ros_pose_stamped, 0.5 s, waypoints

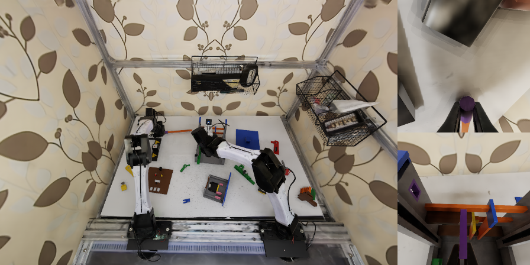R 464 25 142, 86 -10 -51, -11 -99 1, 4. L 581 324 18, 42 -22 -88, 91 12 40, 16. Camera -127 70 889, 63 1 -78, 1 -100 -1
right_pose: {position: {x: 0.4643, y: 0.0248, z: 0.1423}, orientation: {x: 0.867, y: -0.045, z: 0.496, w: 0.033}}
right_gripper: {position: 0.0044}
left_pose: {position: {x: 0.5813, y: 0.3243, z: 0.0183}, orientation: {x: 0.659, y: 0.710, z: 0.064, w: 0.239}}
left_gripper: {position: 0.0164}

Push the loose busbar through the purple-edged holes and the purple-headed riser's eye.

right_pose: {position: {x: 0.4640, y: 0.0248, z: 0.1424}, orientation: {x: 0.866, y: -0.045, z: 0.497, w: 0.033}}
right_gripper: {position: 0.0000}
left_pose: {position: {x: 0.6164, y: 0.3298, z: 0.0672}, orientation: {x: 0.638, y: 0.629, z: 0.193, w: 0.400}}
left_gripper: {position: 0.0000}
